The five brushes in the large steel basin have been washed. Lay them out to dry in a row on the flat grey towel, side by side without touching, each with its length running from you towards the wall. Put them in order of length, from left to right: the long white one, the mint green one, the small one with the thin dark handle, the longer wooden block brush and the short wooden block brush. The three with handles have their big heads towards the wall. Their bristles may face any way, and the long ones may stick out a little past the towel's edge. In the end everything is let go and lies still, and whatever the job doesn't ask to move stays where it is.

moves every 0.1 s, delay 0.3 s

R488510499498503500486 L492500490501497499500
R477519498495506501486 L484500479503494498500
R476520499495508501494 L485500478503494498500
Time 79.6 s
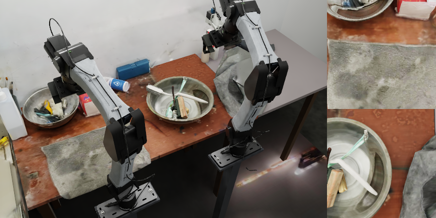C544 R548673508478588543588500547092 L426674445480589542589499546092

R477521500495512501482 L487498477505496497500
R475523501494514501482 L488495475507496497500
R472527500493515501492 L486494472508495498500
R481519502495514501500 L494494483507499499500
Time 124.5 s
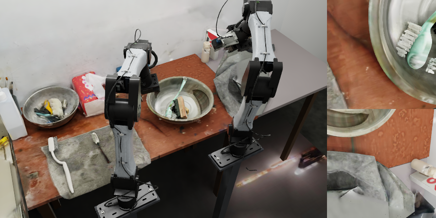C544 R562675510474588541463452580021 L487713481514598513597483516055

L529489516504501499505
L530492517504501499505
L535493518504502500500
L530493515503502500500
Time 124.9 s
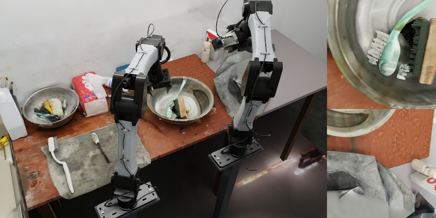C544 R562675510474588541463452580021 L498711486516598515598482512060

L519499511503501500500
L511503508503499500500
L508505507503499499500
L507509502
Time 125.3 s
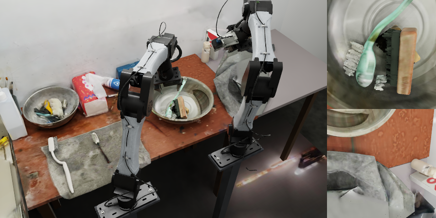C544 R562675510474588541463452580021 L507712490517597516598482508062

L505511499
L506510499
L506509499500500501500
L506509499
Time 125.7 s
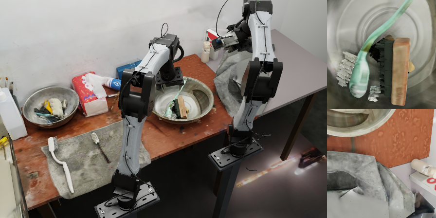C544 R562675510474588541463452580021 L509714493517597519598481507062

L506509499
L504507499
L503504499
L503502499
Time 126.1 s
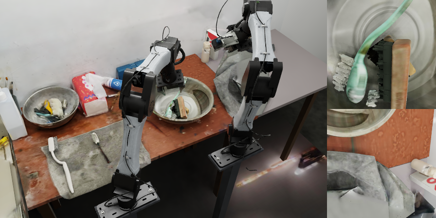C544 R562675510474588541463452580021 L510717493517597519598481507062

L503501499
L503501499
L503501499
L503501499
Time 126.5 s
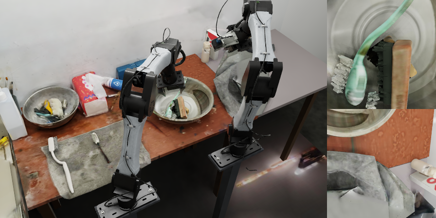C544 R562675510474588541463452580021 L510718493517597519598481507062

L501500500
hold
hold
hold
hold
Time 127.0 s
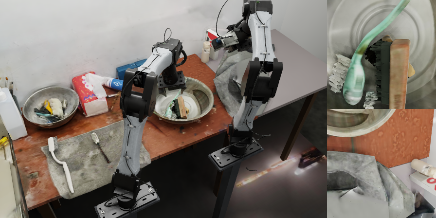C544 R562675510474588541463452580021 L511718493517597519598482507062

hold
L504511503500501498500
L507523507499502497500
L510534505497503496500
L510537502496503496500
L510531500496503495500
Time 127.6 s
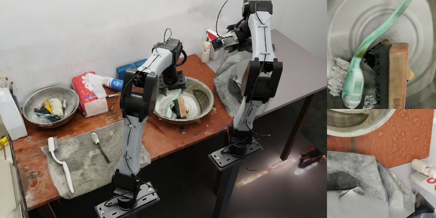C544 R562675510474588541463452580021 L512720495517596521598481507062

L509521499497503495500
L509516499498503495500
L508514499498502495500
L507513498498502496500
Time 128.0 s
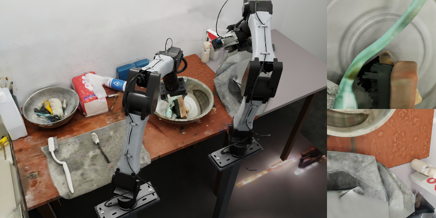C544 R562675510474588541463452580021 L513731497519596518598479507062

L506512498497502496500
L506511498497502496500
L507510498498502496500
L506509499499502496500
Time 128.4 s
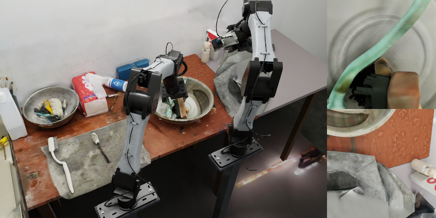C544 R562675510474588541463452580021 L515736497522596517597477506062

L506509498498502496500
L505507497498502497500
L504505497498502497500
L503502497499502497500
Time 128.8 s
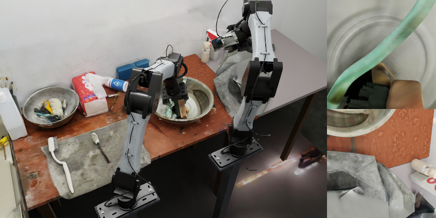C544 R562675510474588541463452580021 L516738498523596517597475506062

L503501497499502497500
L503501497499502498500
L503500498
L502500498
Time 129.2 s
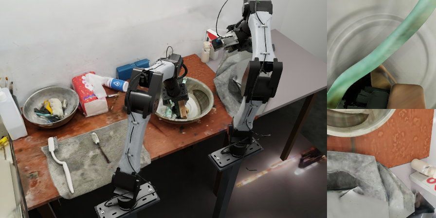C544 R562675510474588541463452580021 L516739498524596516597475506062

L501500499
L501500499
hold
hold
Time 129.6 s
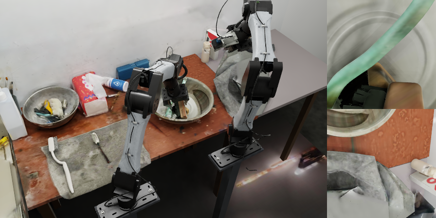C544 R562675510474588541463452580021 L517739497525596515596474505062

hold
L499500500500500500495
L499500500500499500495
L499500500500499500492
